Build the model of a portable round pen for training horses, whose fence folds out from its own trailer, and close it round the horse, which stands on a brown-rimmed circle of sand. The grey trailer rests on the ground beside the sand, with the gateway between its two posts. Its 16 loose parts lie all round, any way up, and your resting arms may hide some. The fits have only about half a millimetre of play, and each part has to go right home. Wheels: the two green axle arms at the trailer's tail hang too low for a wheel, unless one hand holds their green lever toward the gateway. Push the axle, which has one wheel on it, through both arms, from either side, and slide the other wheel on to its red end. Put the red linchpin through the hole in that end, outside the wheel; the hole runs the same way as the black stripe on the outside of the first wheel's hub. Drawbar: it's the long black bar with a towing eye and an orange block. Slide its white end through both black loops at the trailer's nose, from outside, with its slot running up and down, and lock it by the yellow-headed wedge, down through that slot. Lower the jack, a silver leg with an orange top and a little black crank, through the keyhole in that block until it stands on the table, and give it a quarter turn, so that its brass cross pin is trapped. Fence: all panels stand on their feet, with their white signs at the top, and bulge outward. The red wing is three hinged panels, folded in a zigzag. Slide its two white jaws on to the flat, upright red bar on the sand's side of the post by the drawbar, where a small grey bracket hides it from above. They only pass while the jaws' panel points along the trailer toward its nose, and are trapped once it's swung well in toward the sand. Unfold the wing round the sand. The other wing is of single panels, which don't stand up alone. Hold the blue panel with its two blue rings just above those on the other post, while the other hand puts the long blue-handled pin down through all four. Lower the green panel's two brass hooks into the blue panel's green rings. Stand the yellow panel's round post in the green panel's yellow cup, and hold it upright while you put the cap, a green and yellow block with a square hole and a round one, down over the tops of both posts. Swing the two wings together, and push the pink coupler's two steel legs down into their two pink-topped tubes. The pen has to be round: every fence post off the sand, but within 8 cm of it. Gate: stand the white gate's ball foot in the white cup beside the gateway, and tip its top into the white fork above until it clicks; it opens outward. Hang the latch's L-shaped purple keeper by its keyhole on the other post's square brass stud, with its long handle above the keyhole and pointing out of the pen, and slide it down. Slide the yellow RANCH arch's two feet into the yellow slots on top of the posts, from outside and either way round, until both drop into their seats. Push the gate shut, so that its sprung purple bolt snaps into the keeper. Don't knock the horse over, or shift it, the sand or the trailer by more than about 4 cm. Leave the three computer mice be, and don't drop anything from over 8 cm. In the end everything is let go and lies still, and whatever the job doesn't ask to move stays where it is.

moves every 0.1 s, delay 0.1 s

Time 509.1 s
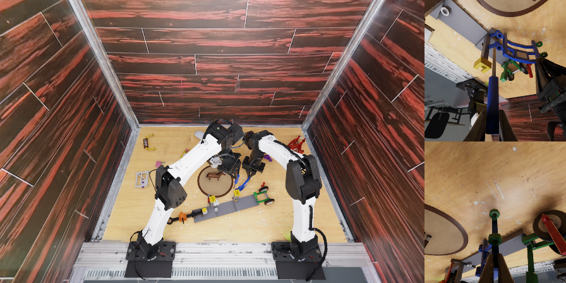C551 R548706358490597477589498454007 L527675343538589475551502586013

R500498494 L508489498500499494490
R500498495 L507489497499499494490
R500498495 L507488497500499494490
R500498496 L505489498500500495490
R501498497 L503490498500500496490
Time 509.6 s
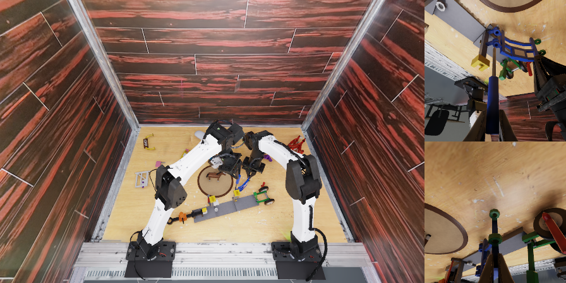C551 R548706357489596475588498453007 L529675343541588474550502586013

R501498499 L501490498
R500498500 L501491499
L500493499
L500496501
hold
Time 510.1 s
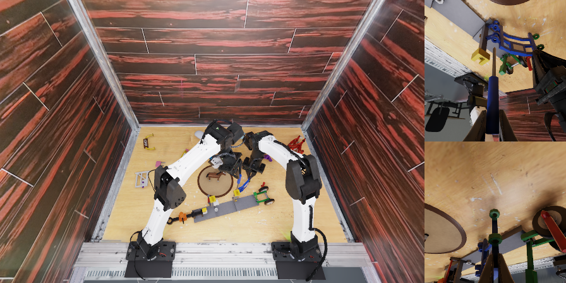C551 R548706357489596474588497453007 L529673342543586474550501586013

hold
hold
hold
L500502500
L499503500
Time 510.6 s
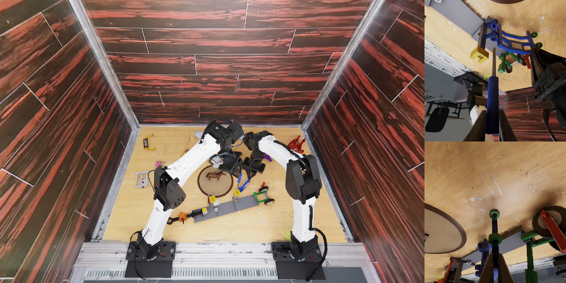C551 R548706357489596474588497453007 L530672342544586475550500586013

L499503500
L499503500
L499503500
L499503500
L500503500
L500503500
L500503500
L500503500
R501500501 L501505499
R501501502 L502507498
R501502502501501501494 L501509498
R500502502 L501509500501500501490
R500502502 L501506501
R500503501 L502504501
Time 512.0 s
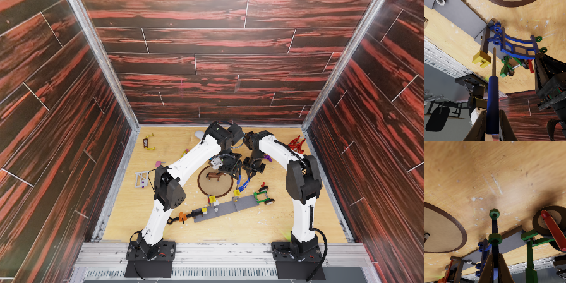C551 R548706357489596475588498453007 L529675342543586473550502586013

R500504501 L501505500
R500504501 L501504500
R500503500 L501501500503500499490
R500503500 L501499500504500499490
L501497500504500499490
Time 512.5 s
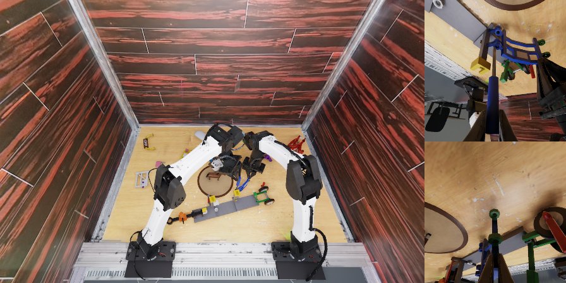C551 R548706357488596476588499453007 L529679342542587472550504586013

L501496499503500499490
L500495499503500499490
L500495499503500499490
L500495499503500499490
L500495499503500499490
L500495499
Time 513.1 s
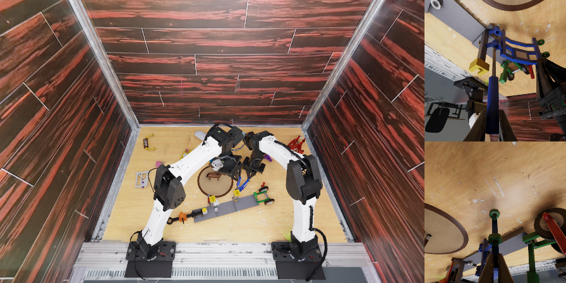C551 R548707357488596476588499452007 L530679342542587473550503586013

L500495499
L500496500
L500498500
hold
hold
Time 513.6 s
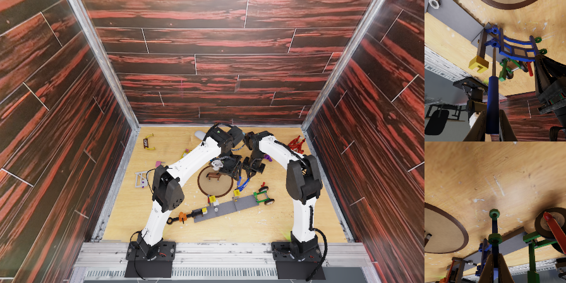C551 R548707357488596476588499452007 L530678342543587475550500586013

hold
R501500499
R502500498
R502500498
R502500498
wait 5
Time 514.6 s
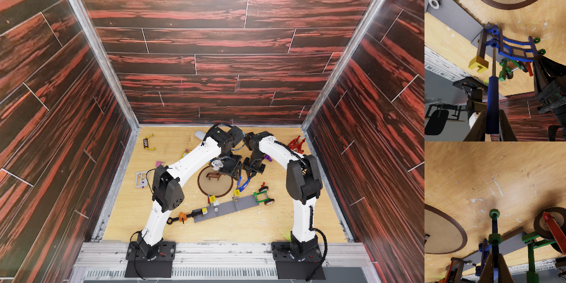C551 R548707357488596475588499452007 L530678342543587475550500586013

hold
L499502500
L500504500
L500504500
L500502501
L500501501
hold
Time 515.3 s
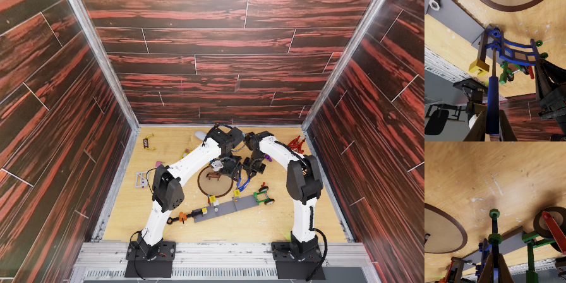C551 R548707357488596475588499452007 L530680342542587474550501586013

L500499500
hold
L499499500
hold
L499499500
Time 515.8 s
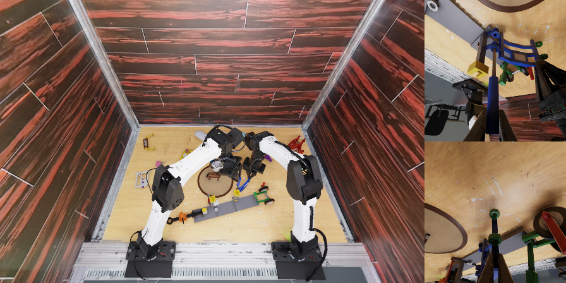C551 R548707357488596475588499452007 L530680342542587475550501586013

L499500500
L499501500
L499501500
L498501500500500500490
L498501500
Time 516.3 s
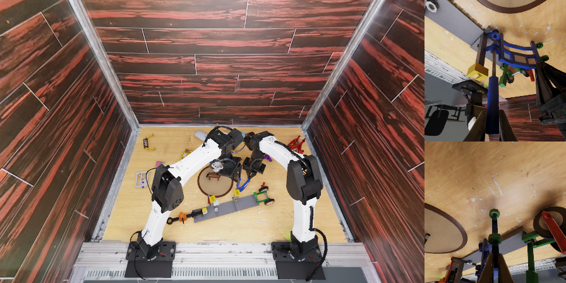C551 R548707357488596475588499452007 L530682342542587474550501586013

L498502500
L498502500
L498503500
L498505500
L499508500
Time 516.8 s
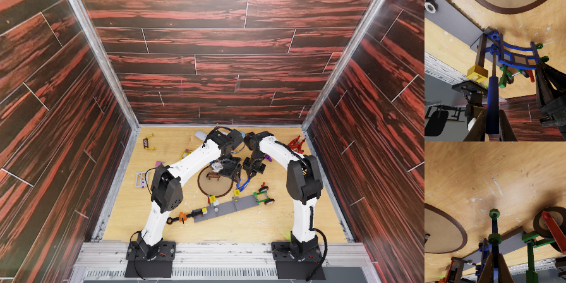C551 R548707357488596475588499452007 L530683342542587475550500586013

L499509500
L499509500
L499509500
L499507499
L499507500
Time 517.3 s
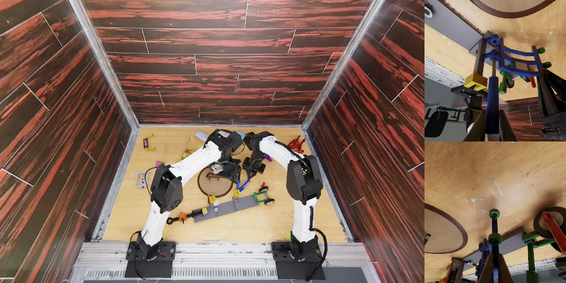C551 R548707357488596475588499452007 L530687342542587475550501586013

L498506499
L498505499
L499505499
L499506499
L499504500
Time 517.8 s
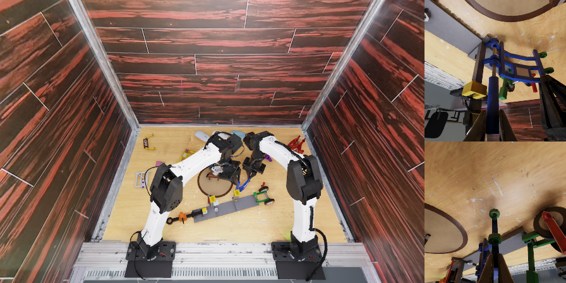C551 R548707357488596475588499452007 L530690342542587475550501586013

L499503500
L499502499
L499503499
L498503499
L498503499
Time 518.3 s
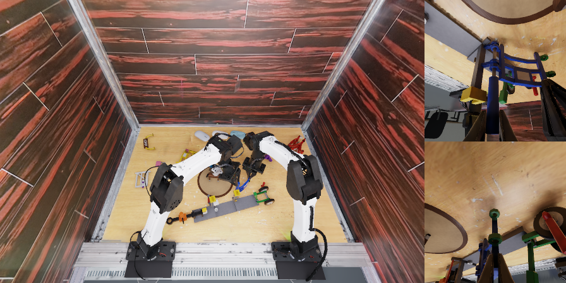C551 R548707357488596475588499452007 L530692342542587475550501586013

L499504499
L498504500
L499504500
L499504500
L499505500
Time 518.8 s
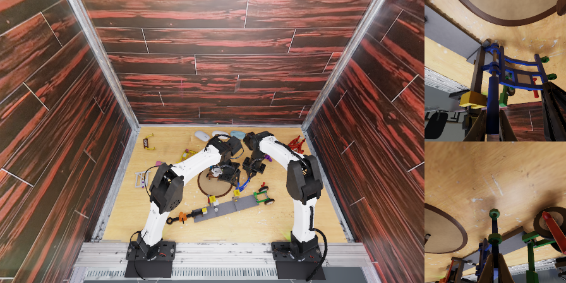C551 R548707357488596475588499452007 L530693342542587475550501586013

L499506500
L498506500
L499505499
L498505499
L498504499
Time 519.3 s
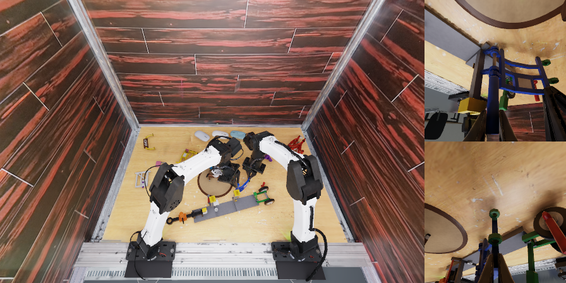C551 R548707357488596475588499452007 L530695342542587475550501586013

L498503500
L499503500
L499503500
L499503499
L499503500
L498503500
L498503500
L499503499
L499503499
L499502499
L499502499
L499502499
L499502499
L499502499
L499502499
L500500500500500500490
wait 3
L500500500500500500514
L500500500500500500514
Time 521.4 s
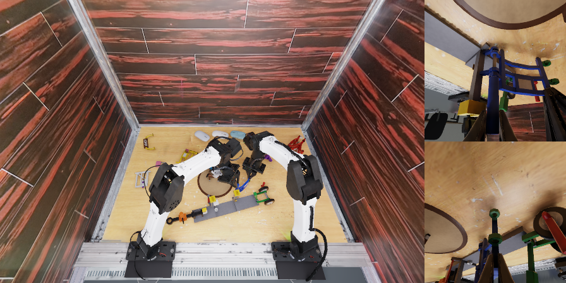C551 R548707357488596475588499452007 L530696342543587475550500586013

L500500500500500500512
L501497502
L502497502
L502497502
L502497502
L502497502
L502497502
L502497502
L501497502
hold
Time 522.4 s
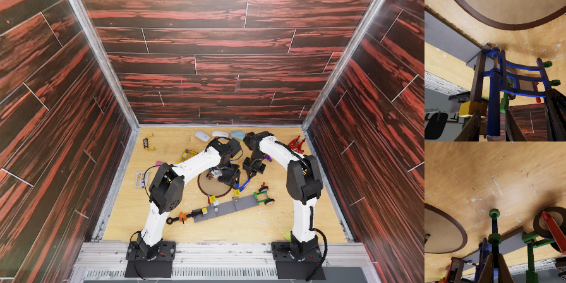C551 R548707357488596475588499452007 L529696342542587475550500586025

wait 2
R498500500499493499494
R497500500498487499494
R493500503498480499494
R491505505497475498494
R489509506496472498494
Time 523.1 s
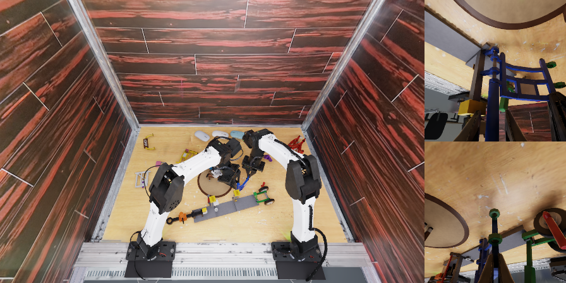C551 R547704358489596475592501461007 L530696342542587475550500586025

R487509506496471497494
R493509502497479498494
R498508499497486498494
R502507496497493498494
R503507496496495497494
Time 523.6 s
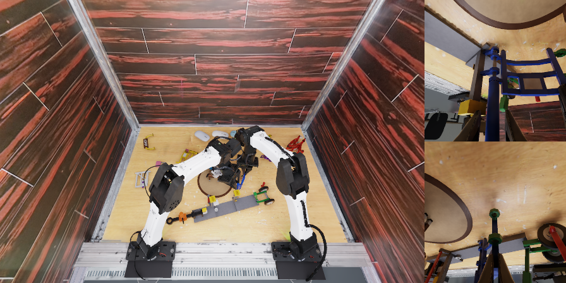C551 R542705361495596474599501484007 L530696342542587475550500586025

R504508495496495497494
R504508495496496497494
R504507495496497497494
R505507495497497497494
R505505495497498497494
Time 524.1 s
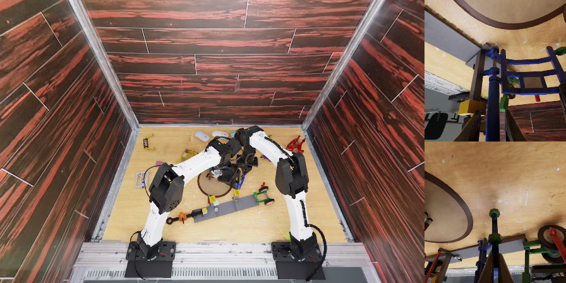C551 R542705362495596473599501486007 L530696342542587475550500586025

R505503495497498497494
R505502495498498497494
R505502495498499497494
R505501494498499497518
R505501495498499497518
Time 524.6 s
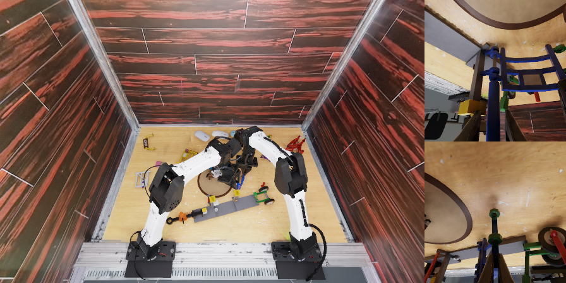C551 R542706361496596472599500487009 L530696342542587475550500586025

R502501497499500498514
R493501508504503503500
R489501512506504505500
R489501512506504505500
R489501511505503505500
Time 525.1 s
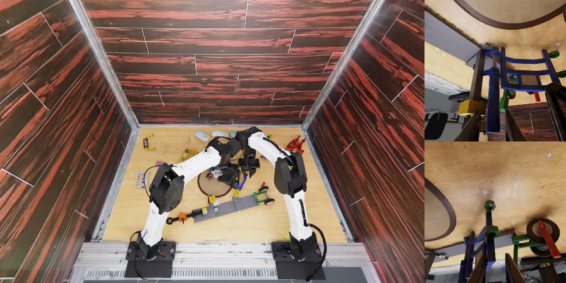C551 R546706358503594466599493491024 L530696342542587475550500586025

R491500509504503504500
R493500506503502504500
R495499504502501503500
R497498502
R499498500
